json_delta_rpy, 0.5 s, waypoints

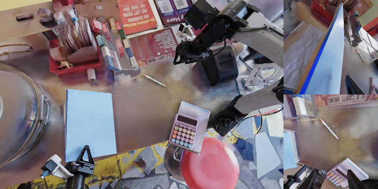R 303 -308 359, 17 31 -94, -37 -86 -35, 55. L 271 206 292, 74 -50 -44, -20 -80 57, 53. Camera 154 4 910, 24 -18 -95, -62 -79 -1

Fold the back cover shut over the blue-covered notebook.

{"right": {"position": {"x": -7.7, "y": -8.6, "z": -13.4}, "rotation": {"roll": -0.1, "pitch": 2.6, "yaw": 3.2}}, "left": {"position": {"x": 14.3, "y": 38.3, "z": -65.4}, "rotation": {"roll": -27.4, "pitch": 21.9, "yaw": 7.4}, "grip": 0.55}}
